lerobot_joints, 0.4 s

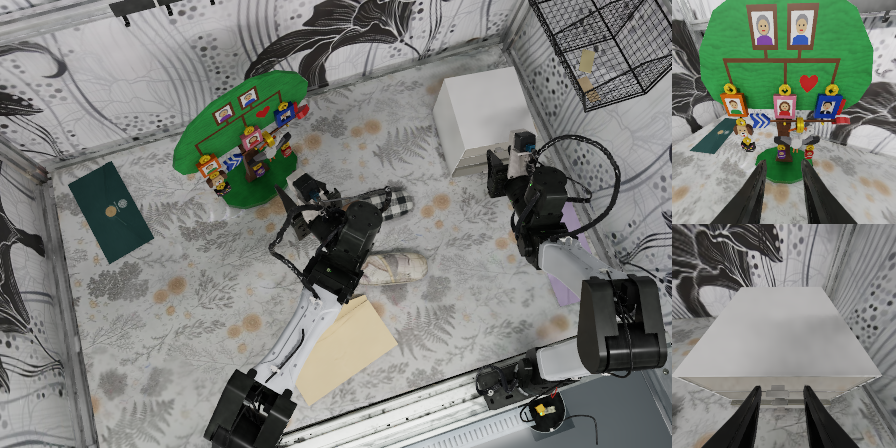R joints -14 94 38 33 -7 -2, 434 -393 117, 92 -11 -38, -13 -99 -1, 44. L joints -47 115 86 4 -66 -23, 459 47 237, 92 36 -14, 37 -93 0, 34. Camera 116 69 1112, 27 -9 -96, -31 -95 0
{"right_j1.pos": -13.8, "right_j2.pos": 93.9, "right_j3.pos": 37.6, "right_j4.pos": 33.4, "right_j5.pos": -6.5, "right_j6.pos": -2.2, "right_grip.pos": 48, "left_j1.pos": -46.6, "left_j2.pos": 114.9, "left_j3.pos": 86.2, "left_j4.pos": 3.7, "left_j5.pos": -65.5, "left_j6.pos": -23.5, "left_grip.pos": 38}

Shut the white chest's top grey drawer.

{"right_j1.pos": -13.8, "right_j2.pos": 94.2, "right_j3.pos": 37.9, "right_j4.pos": 34.4, "right_j5.pos": -6.7, "right_j6.pos": -2.0, "right_grip.pos": 48, "left_j1.pos": -47.3, "left_j2.pos": 113.3, "left_j3.pos": 84.5, "left_j4.pos": 0.1, "left_j5.pos": -66.9, "left_j6.pos": -25.8, "left_grip.pos": 38}
